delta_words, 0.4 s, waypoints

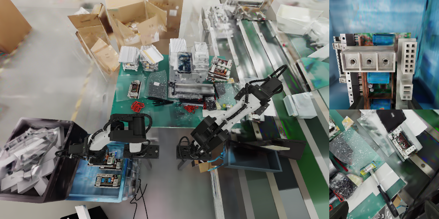R 453 665 391, 38 83 40, 72 0 -69, 94. L -342 899 153, -16 99 -3, 1 4 100, 51. Camera 905, 2 89 46, 100 -2 0

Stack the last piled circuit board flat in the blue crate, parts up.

R tipaway 0 open 1 L left 19 down 96 near 10 tipaway 1 cw 1 tipleft 5 close 41
